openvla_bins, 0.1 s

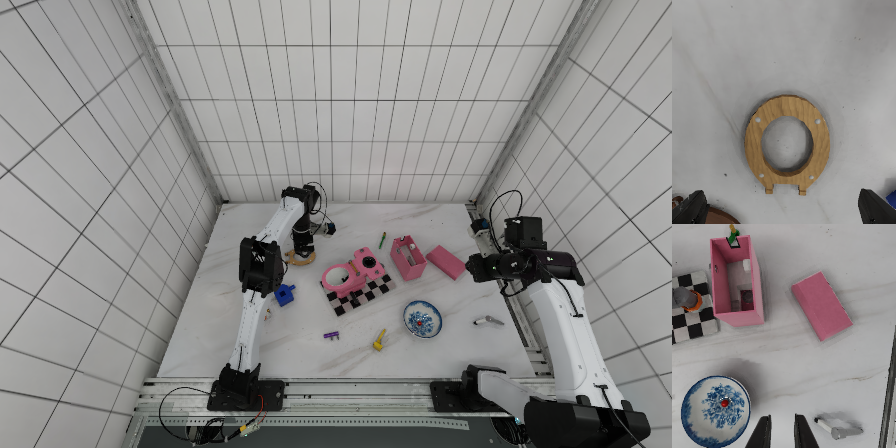R 366 112 731, -11 15 98, 98 -15 13, 16. L -120 76 989, -5 63 77, 20 77 -61, 93. Camera 882, 0 -64 -76

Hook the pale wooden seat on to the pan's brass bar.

128 128 128 128 128 128 42 128 129 128 128 128 128 255
